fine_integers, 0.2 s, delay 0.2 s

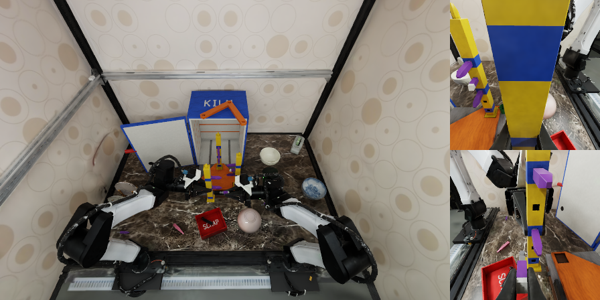R 214 -50 203, 5 99 -15, 100 -5 -2, 9. L 237 31 210, -1 -99 -17, -100 1 -1, 22. Camera -145 -36 907, 64 0 -77, -1 -100 0
21408,-5043,20319,-13735,-12774,-11511,919,23706,3053,21043,13193,-13420,11247,2194

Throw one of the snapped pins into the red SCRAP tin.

19014,-4065,13818,-15676,-13183,-11349,0,23718,3053,21044,13194,-13420,11247,0
